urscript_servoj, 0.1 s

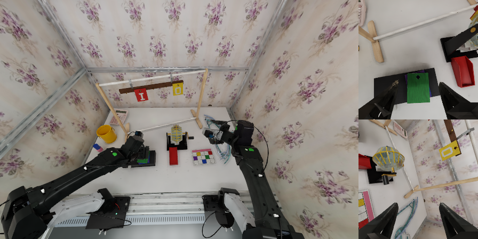R joints -8 57 49 -20 -39 -78, 317 -239 275, 76 54 -37, 55 -24 80, 79. L joints -40 68 46 -35 -18 -28, 262 158 135, 60 -7 -80, -11 -99 1, 79. Camera -56 -60 791, 64 -2 -77, -2 -100 1
servoj([-0.1326, 0.9980, 0.8477, -0.3476, -0.6879, -1.3527]) # right
rq_move(37) # right
servoj([-0.6934, 1.1838, 0.7995, -0.6188, -0.3196, -0.4888]) # left
rq_move(36) # left

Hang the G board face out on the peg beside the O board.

rq_move(34) # right
servoj([-0.6916, 1.1954, 0.7736, -0.6169, -0.3269, -0.4925]) # left
rq_move(34) # left
